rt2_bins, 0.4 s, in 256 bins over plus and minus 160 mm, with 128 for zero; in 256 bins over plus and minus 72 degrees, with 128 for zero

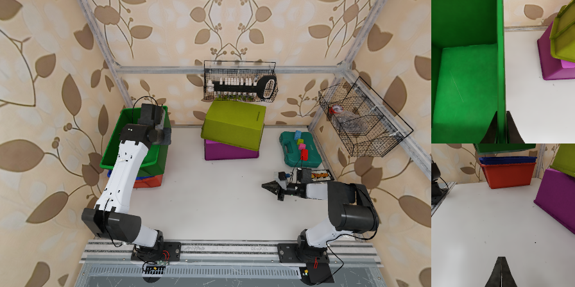R 260 -169 97, 21 96 -17, 98 -22 -2, 0. L 372 285 320, 66 7 -75, 2 -100 -8, 8. Camera -146 47 888, 65 2 -76, 1 -100 -1

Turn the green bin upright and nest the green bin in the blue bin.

0 128 128 128 128 128 128 255 150 164 116 127 132 132 255
